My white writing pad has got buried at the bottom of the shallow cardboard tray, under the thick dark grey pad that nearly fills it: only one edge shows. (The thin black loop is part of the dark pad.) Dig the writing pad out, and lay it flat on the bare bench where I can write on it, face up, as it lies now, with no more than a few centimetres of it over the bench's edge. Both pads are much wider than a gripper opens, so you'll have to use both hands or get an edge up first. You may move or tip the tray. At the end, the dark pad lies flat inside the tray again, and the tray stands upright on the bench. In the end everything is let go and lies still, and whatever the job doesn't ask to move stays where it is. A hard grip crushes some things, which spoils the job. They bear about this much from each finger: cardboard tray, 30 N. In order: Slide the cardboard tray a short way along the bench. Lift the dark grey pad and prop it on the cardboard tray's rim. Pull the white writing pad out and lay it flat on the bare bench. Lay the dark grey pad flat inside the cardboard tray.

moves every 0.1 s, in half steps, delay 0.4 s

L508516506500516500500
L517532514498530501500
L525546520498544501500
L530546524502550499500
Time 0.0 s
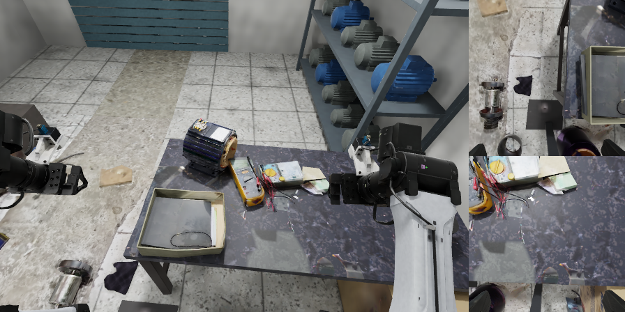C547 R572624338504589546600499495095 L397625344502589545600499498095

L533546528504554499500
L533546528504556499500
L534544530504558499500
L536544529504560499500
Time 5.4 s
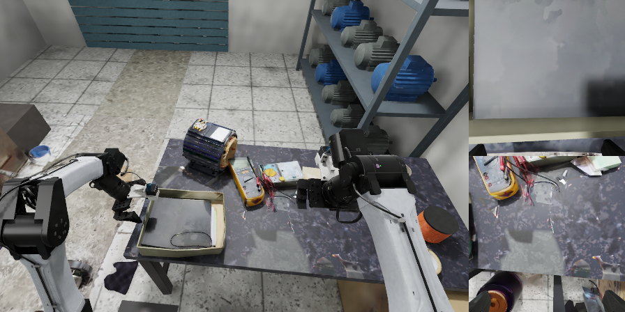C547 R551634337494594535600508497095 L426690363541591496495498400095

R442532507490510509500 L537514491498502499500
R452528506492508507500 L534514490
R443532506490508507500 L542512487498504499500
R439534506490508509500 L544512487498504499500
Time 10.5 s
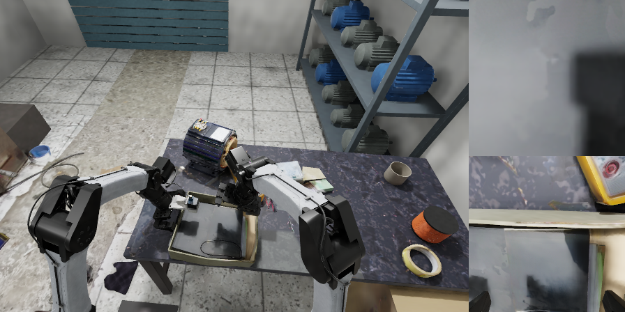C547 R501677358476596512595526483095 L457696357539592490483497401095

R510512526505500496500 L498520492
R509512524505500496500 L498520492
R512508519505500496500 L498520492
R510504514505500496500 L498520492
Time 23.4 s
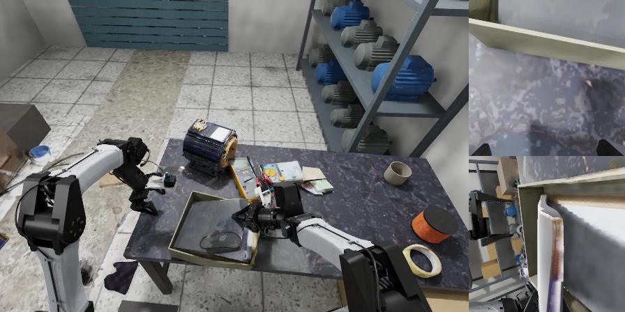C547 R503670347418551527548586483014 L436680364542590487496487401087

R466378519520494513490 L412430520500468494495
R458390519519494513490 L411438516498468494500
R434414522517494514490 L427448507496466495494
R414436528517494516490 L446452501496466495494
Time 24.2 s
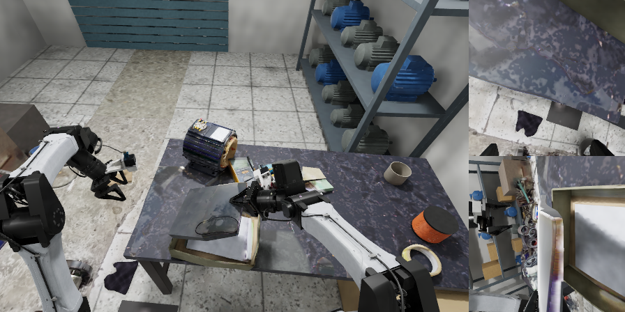C547 R497652348419553526551585484014 L410670369547588495527480406073

R423484548524502518490 L486454502504462499493
R422496546522502516490 L484446509508460500493
R425500543522502516490 L482444510510462499500
R422508540519502515490 L481446512510460499493
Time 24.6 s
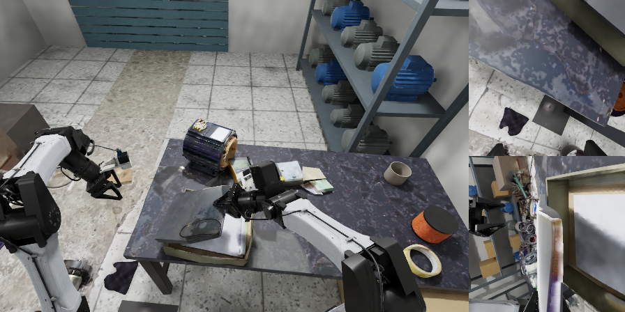C547 R485658350419554524551584484014 L409671367550586495542471414066

R422508538519502515490 L481450512510460499493
R425508537517502514490 L483450511509460502500
R432490537520502519490 L483448513509456502494
R445492533518504518490 L481448514509454502494
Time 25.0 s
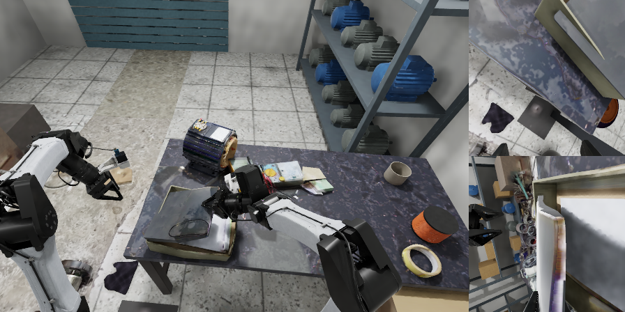C547 R477665353418552524550585485014 L408670366551586499555466424057

R460494527515504514490 L481450512511462501500
R471500521514502511490 L479450515511460501493
R480504518511502509490 L481450514511458501493
R484506515511502507490 L483450511511462501500
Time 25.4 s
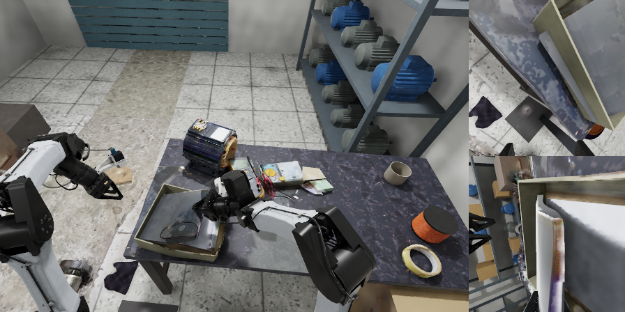C547 R469672355417550525549586487014 L408670365551586503568462437048

R487510512510502505490 L481448514513466502493
R490514509509502503490 L480448516513468502493
R494518508509502503490 L479452515513468502500
R494524508507502502490 L479452515513468502500
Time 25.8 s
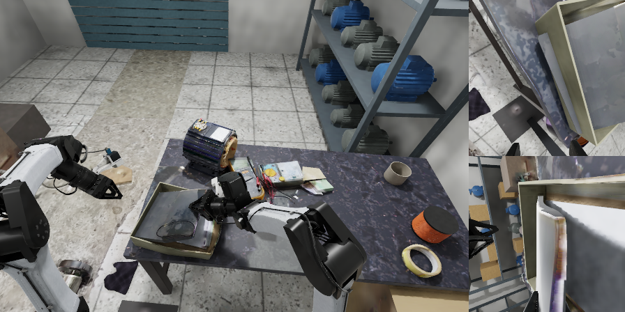C547 R467673357416548526546588489014 L408670364550586506577458452042

R494520508507502502490 L479452513511462503493
R495518506506502500490 L479450513509454503493
R497518505 L479450513511462503500
R497516505 L478452517516474506500
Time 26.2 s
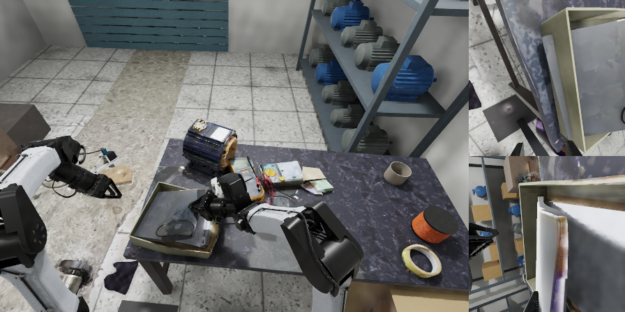C547 R466674357415545527544589490014 L408669364550586510583456466034

R497516505 L477454520519486507500
R497516505 L476458518519492507500
R497516505 L478456517519494507500
R499514502 L478456517519494509500
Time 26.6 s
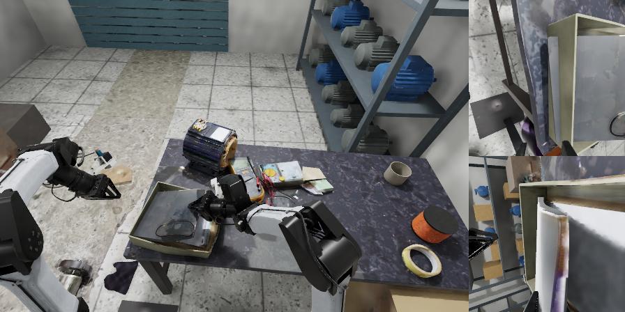C547 R466674357415545527544589491014 L408668363549586514587454481029

R501512502 L482460516519496507500
R501512502 L488468514514498506500
R501512502 L491484511509500503500
R501510502 L493496506
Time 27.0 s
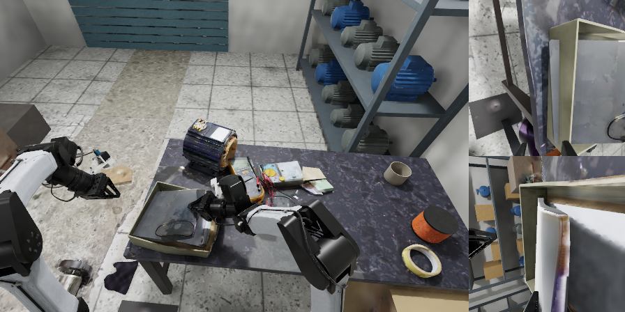C547 R466675358414544528543590492014 L407667364548586517587455482029

R502510501 L496500501
R502510501
R502510501
R502510501
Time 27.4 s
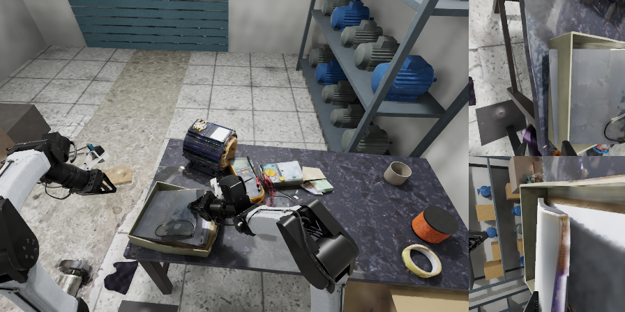C547 R466675358414543528543590492014 L405663365546586523589458481029

R504494501 L501504504505516503505
R506476500 L502508506507528504505
R508460500 L503514510510540505509
R511444501 L504524507507546504506
R516428499 L507532502506550505509
R521414500 L510530497507552502506
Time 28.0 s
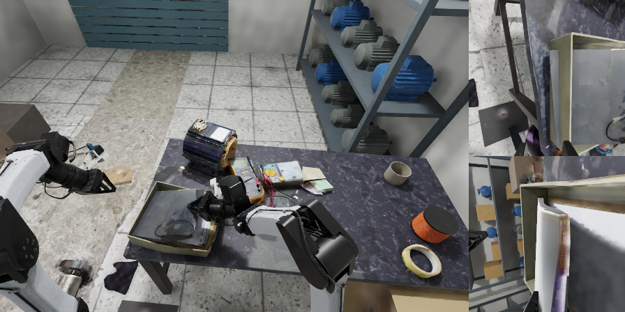C547 R465675358414543528543590492014 L405661366545586524588461472034

R523400501 L511528497507552502509
R519386501505496509490 L512526498507552502506
R518374503506496513490 L514528498507552502509
R516362506507496517490 L514528498507552502506
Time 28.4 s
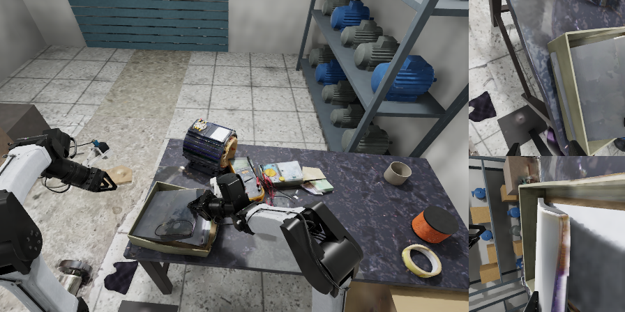C547 R467673357417549529548587490014 L404663369546586520582467453044

R508366506508494521490 L512524492502540499500
R498372507510494526490 L515524494500540500506
R490378507513492530490 L515526494501542502506
R485380506514492531490 L515530495502548501509
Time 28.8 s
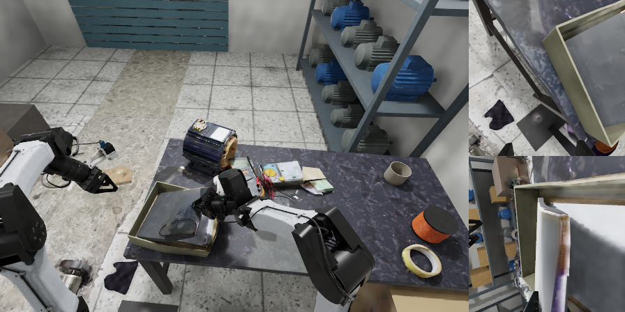C547 R471670356422556528554583487014 L404665370547587516570474433055

R485380506514492531490 L517532493502552501506
R485380506514492531490 L516532491502552501509
R483382505515492531490 L516532491501552504506
R477394501515490529490 L516530489501554504509
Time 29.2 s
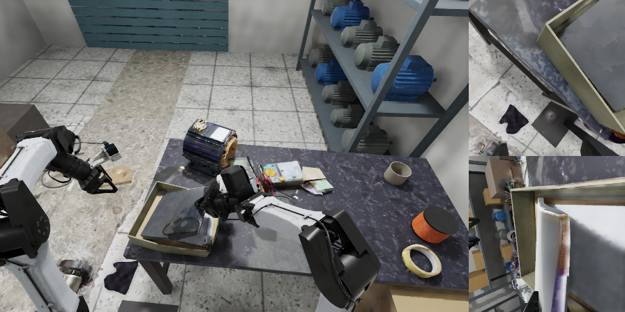C547 R472669356423558528556581485014 L404666372548587512556481420063

R477424494511488522490 L516532489501554504506
R481460493505488515490 L515532487501554502509
R488490493500492508490 L515532487501552502506
R494506493499494502490 L515532487501552502509
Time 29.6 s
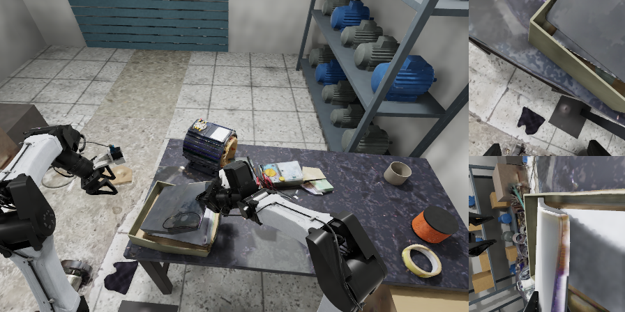C547 R473659358421552532551585487014 L404668374546588507536489407074

R498510499 L515532487499552502506
R500514500 L515532487499554504509
R502514499 L515534487499554504506
R502514501 L515530481494538502500
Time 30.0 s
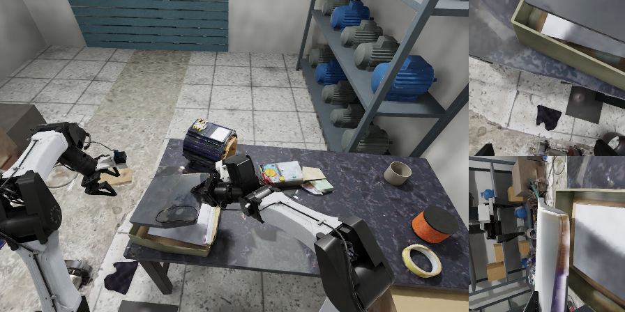C547 R470652358415545529544589492014 L404670375544590503512497401085

R502516501 L514526477489524499500
R502516501 L512522478486512496500
R502514501 L512522478484508496500
R502514499 L513522480484504496500
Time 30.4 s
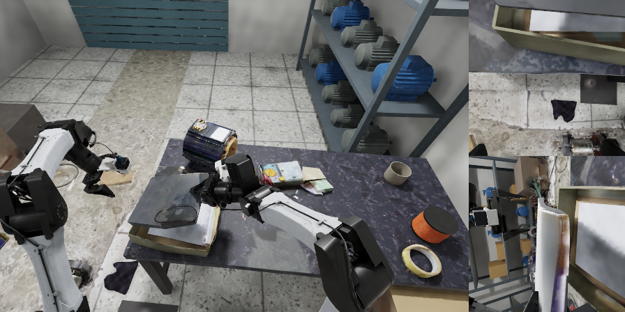C547 R470652357415544529544590493014 L405672377540592499488504401094

R502514499 L513522480484502496500
R502510499 L511520482486502496500
R500506500 L510512484491502497500
L507506489493500498500
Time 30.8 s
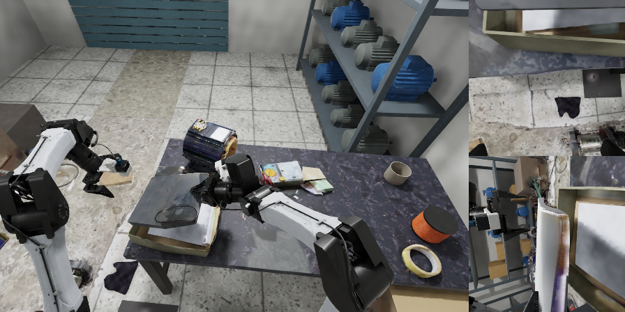C547 R470653358415544529544589492014 L405672376539592497483504401094

L504502493
L503502495
L501504498
hold
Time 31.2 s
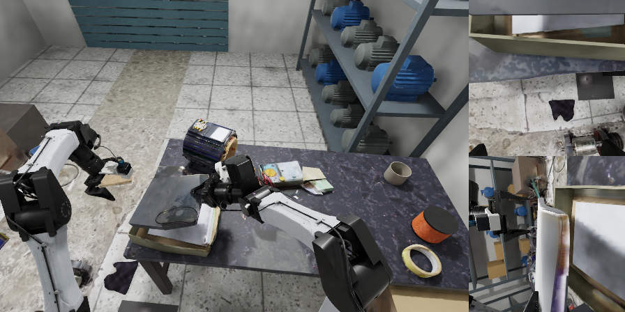C547 R470654357415545528545589492014 L406674375540591492482499402094

hold
hold
hold
hold
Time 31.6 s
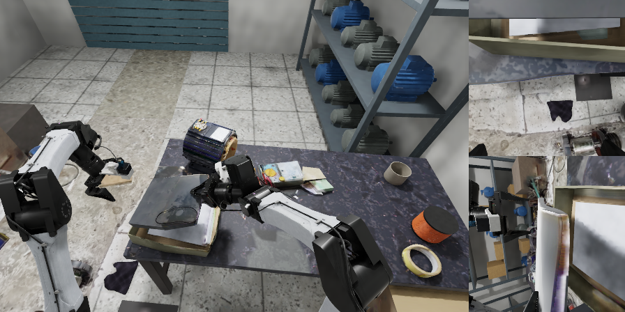C547 R470654357415545528545589492014 L406674374541591491482498402094

hold
R529496491 L504506501
R557490483 L510512497
R578484475 L513514496
R586462468502498506490 L524520497
R582450461505494509490 L530522497511502501500
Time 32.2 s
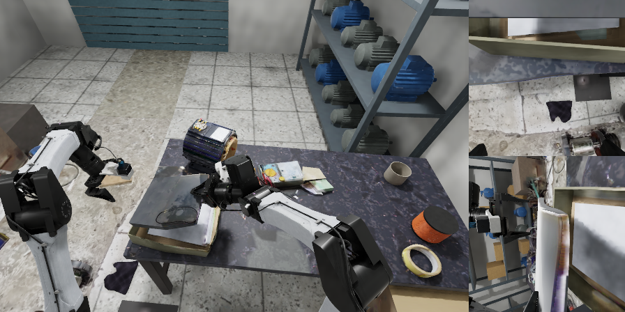C547 R471654358416546529545589492014 L406675374541591490482498402094

R576454454503490510490 L537522497513502500500
R574468453500488506490 L542520500517502501500
R571478452497488505490 L545522505521500500500
R547484455495488504490 L534510511521498500500
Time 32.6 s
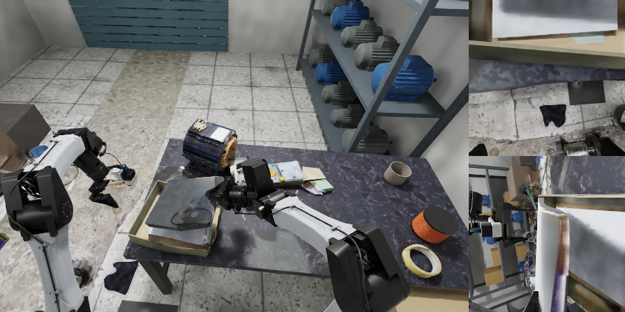C547 R485654357418546533546588490014 L409683369541590484482491402094

R538488453495488504490 L534506517521498500500
R537488456495486504490 L535506521521498500500
R544490453495486504490 L543502517519498501500
R549488456495490504490 L549496517516500499500
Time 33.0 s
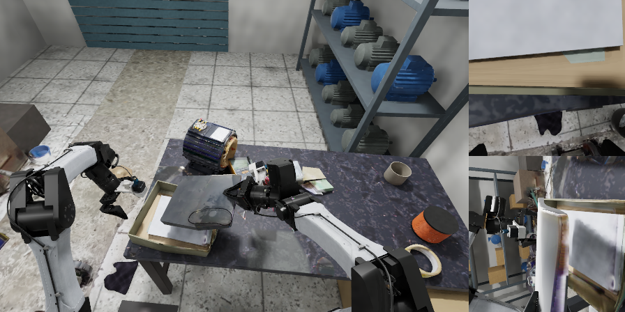C547 R498650355417544535544589491014 L417691364541589482479490403094

R549488454495490504490 L555484515516498499500
R545488449493488506490 L557478510516496499500
R545490449492486507490 L565478499514496498500
R545492449492486507490 L568478498512496498500
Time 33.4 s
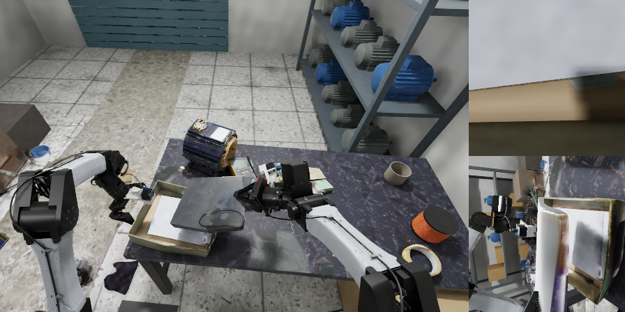C547 R506650353418545535545589492014 L423695363540590483479492403094

R543490448492486507490 L568478498511496497500
R538482447492486509490 L568478498511494497500
R537474449495486510490 L568478496510494497500
R537468449495486512490 L570476498510494497500
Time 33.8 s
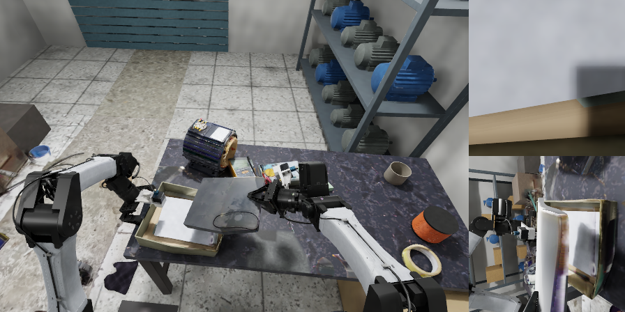C547 R517650351418546535546588492014 L433696360539591485478494403094

R536464452496484514490 L570478498510494497500
R535468450494484514490 L570478496511494495500
R529472450492484515490 L568478496511494495500
R524478449488486516490 L570478496511494495500
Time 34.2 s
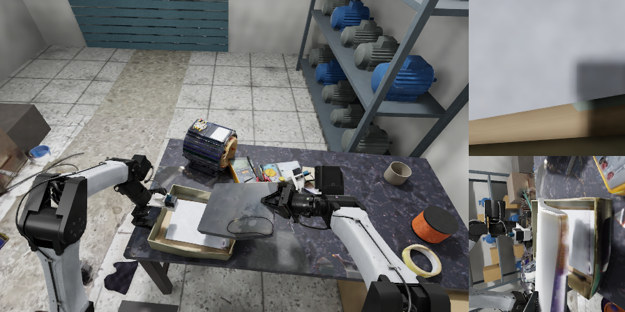C547 R525651348419547535548588491014 L442696357538591485479493403094

R506480450487488519490 L555478502511494495500
R491478457487488520490 L542478506509494495500
R478476463488490522490 L522478512509494495500
R478474467486492523490 L513478515509496495500
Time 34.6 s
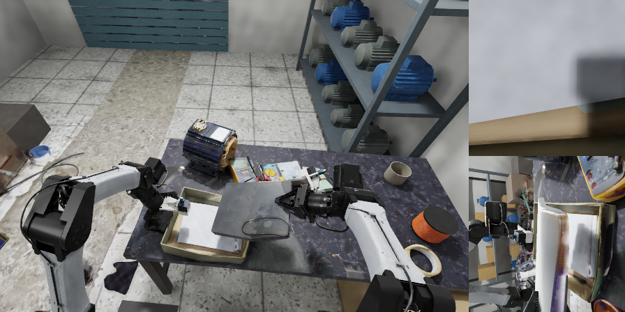C547 R534649347420549535550586495014 L453696354538591486479494402094

R473472473486494523490 L496458520511498495500
R469472474486494523490 L482438522511498495500
R443472484488496522490 L466416525511498495500
R417474489487496520490 L457400530513500494500
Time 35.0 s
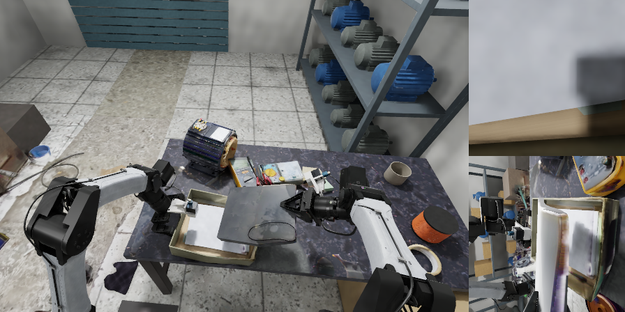C547 R536649344420549533551586496014 L456696353538591486481493402094

R402474492489496518490 L455396530515500494500
R403476498488500514490 L445408525511494495500
R411482508488506510490 L434420522505488494500
R416488513488508508490 L427428522502482493500
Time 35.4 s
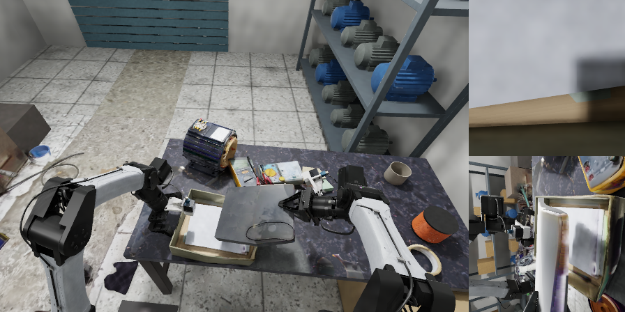C547 R530648345418547531549587497014 L452690354538591486483493402094

R419490516489510505490 L422432525502478493493
R422488519491510505490 L421436523502476493492
R421490522492510502490 L421436523502474493495
R447496518492510502490 L447446520507482494500
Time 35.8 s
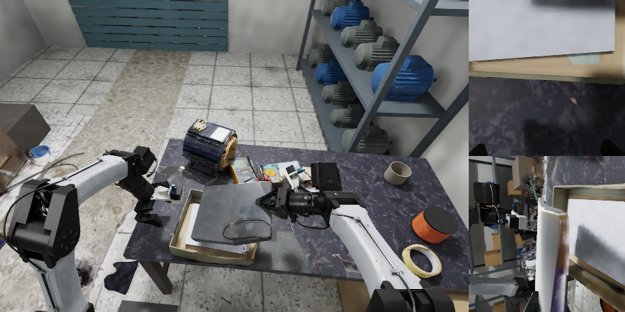C547 R512646345415545526546589497014 L440681358540591489492491401092

R446496522494510500490 L447448520505482494495
R439488527498510501490 L441448520503480495495
R423484529500508500490 L426442526502476493500
R440480524501506502490 L440456522503480495500
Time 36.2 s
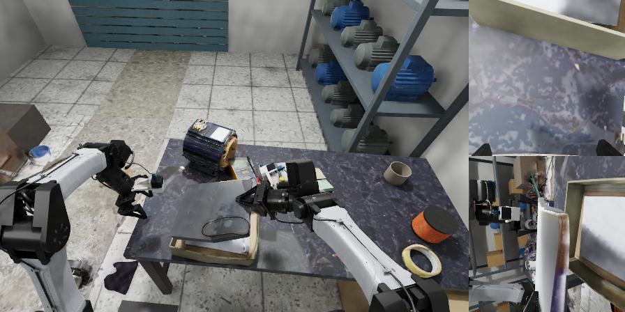C547 R501646346414545525546589495014 L429677360543590492506488401087

R442476528503508503490 L442464515498480494495
R436474532503510503490 L439468514496480495495
R420474532505508503490 L427462522496474493500
R438474525503506503490 L441466518499480496500
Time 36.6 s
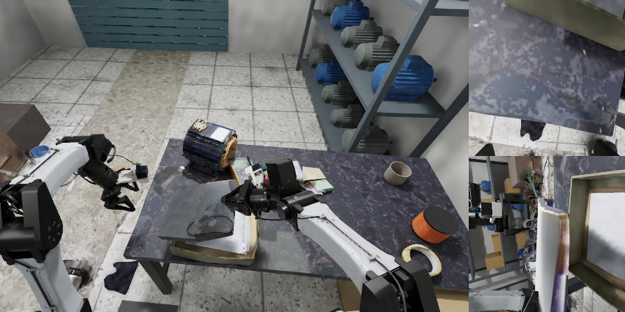C547 R491648347415548524547588492014 L418671364545589497518488402082

R439480527503508503490 L460472506496476495494
R436486530505510503490 L479476498494472493494
R434490532505510503490 L484476501494472493500
R438508525505508503490 L484476501494464493493
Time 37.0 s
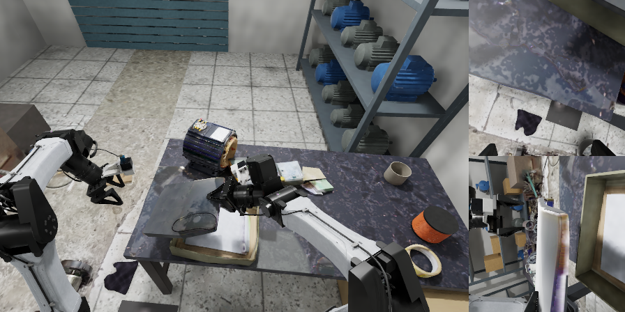C547 R480648349416549524548587492014 L408668366547588500529485406078

R451518525505508503490 L485476500494458495493
R468508526507508502490 L492478502497466497500
R471512523507508502490 L493472506501468498494
R477508520507506504490 L491466511506470498494
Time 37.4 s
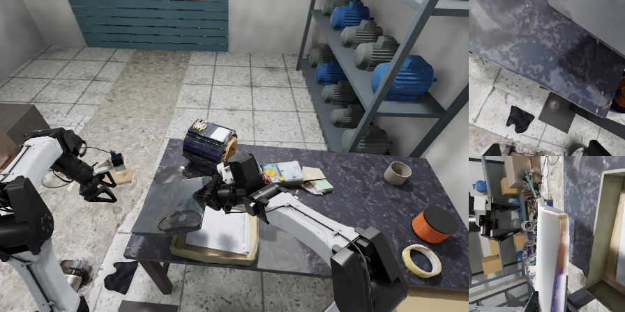C547 R471651351417550524550586491014 L405667365549587500540478411069

R474508518507506504490 L490468509506472498500
R477512515506504505490 L490468509508474500500
R483510511505506503490 L493470511508480500500
R488502510505506503490 L492470509506472500493
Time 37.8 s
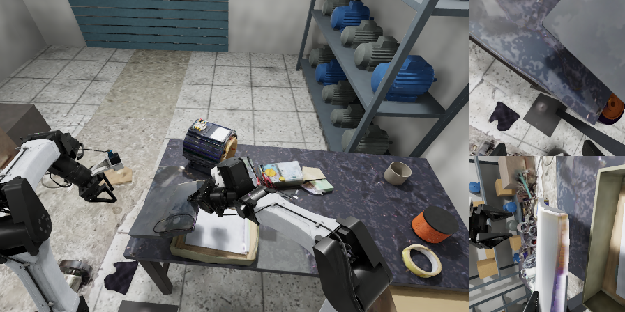C547 R468657353418552525551585490014 L405668364550587501552471420060

R492496507503504503490 L490468507504462499493
R493496506503504503490 L489468505501452498490
R493496506 L488466508501448498493
R495496504 L488466510501446498490
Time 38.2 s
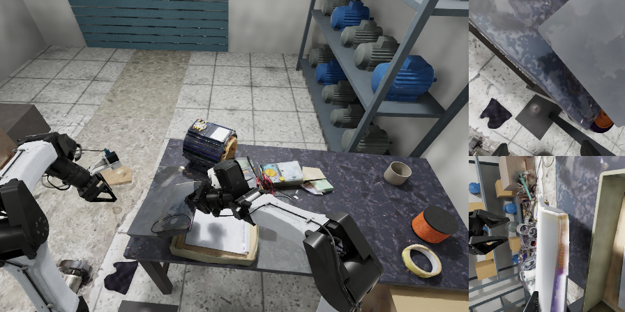C547 R466660354419552526551585491014 L405668364550586503560467427057

R495496504 L488468510501446498493
R495496504 L486470510501444498490
R497498503 L484470511499444498493
L485468513499444498490
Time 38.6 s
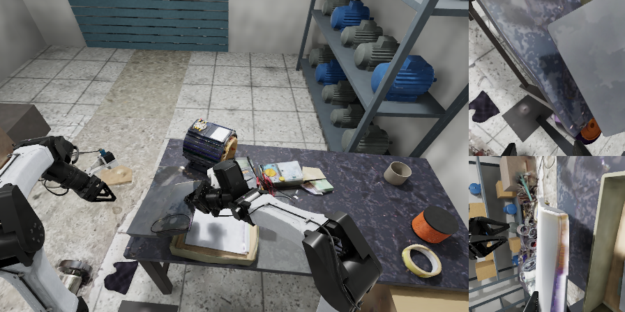C547 R465659355418551527551586491014 L405667361550586509576462448043

L485468513500444500493
L486472515504460501500
L486474515509474503500
L484476517512486505500
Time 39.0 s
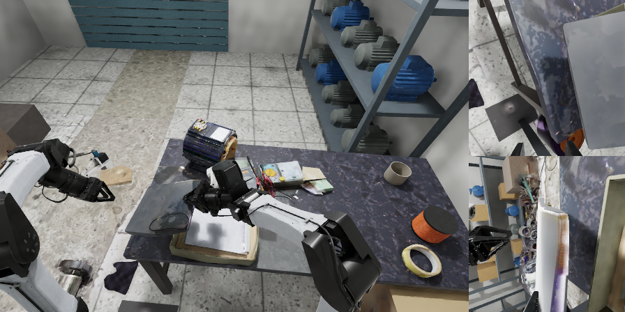C547 R465659355418550528550586491014 L404666360549586515585458469032

L486478515512492507500
L486476515514494506500
L486476515514496506500
L487478512512498507500
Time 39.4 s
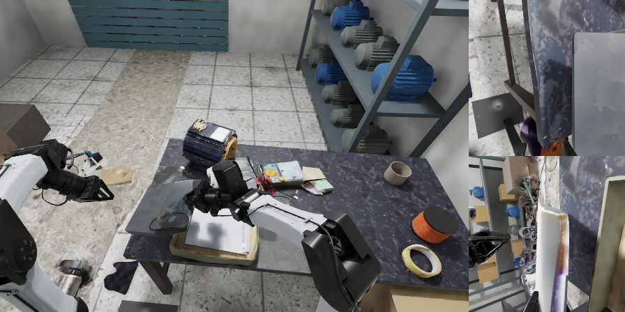C547 R465659355418550528550586491014 L404666360547586518588455484029

L490486507508498506500
L493494506
L495498504
hold
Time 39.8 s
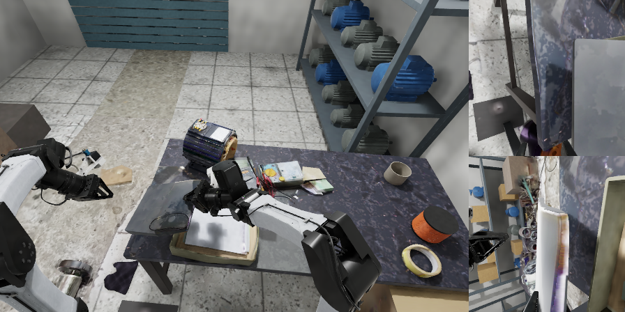C547 R465659355418550528550586491014 L403663361546586523589457484029

hold
hold
hold
R499522504
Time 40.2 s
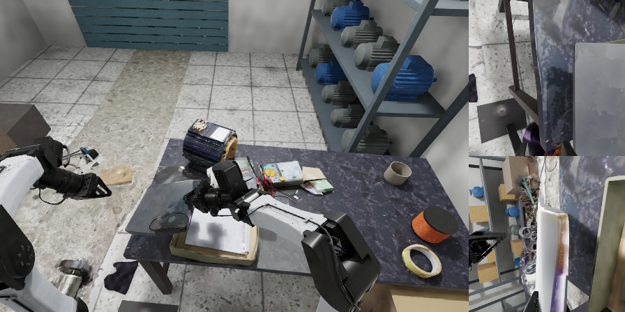C547 R465659355418550528550586491014 L403663361544586524589458484029

R499542511
R498554515499500498490
R499552517
R499532517
R498508515507498502490
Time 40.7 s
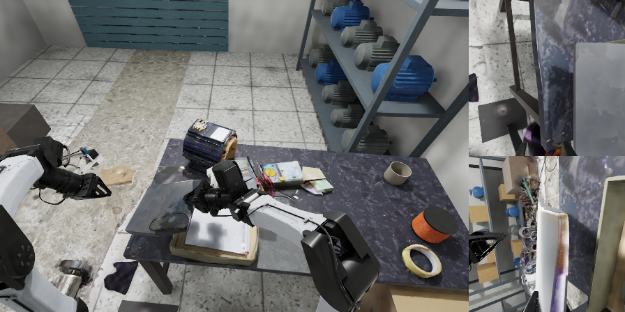C547 R465661356418551528550586491014 L403663361544586524590459484029

R498502515507498504490
R500502513507498502490
R502508512507498502490
R503508510
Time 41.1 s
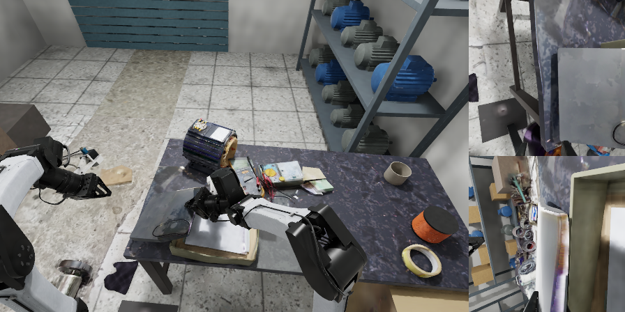C547 R464671356420554526553584488014 L403663361544586524590459484029

R505508509
R504510507
R504512507
R505510509
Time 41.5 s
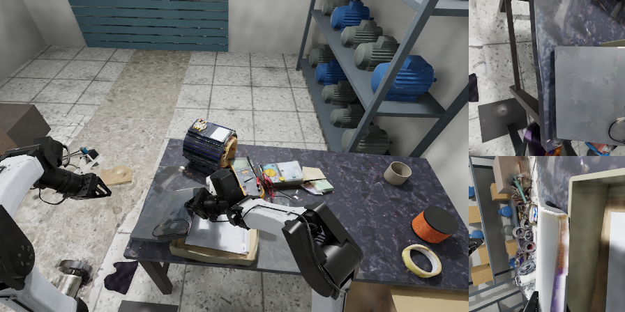C547 R464672357420553527552585489014 L403663361544586524590459484029

R504508507
R506508507
R506506507
R507506504
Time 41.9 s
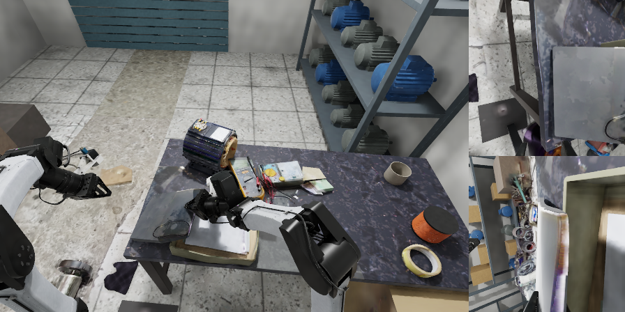C547 R463674357419552527551585490014 L403663361544586524590459484029

R507506504
R507506504
R506506505
R505506503
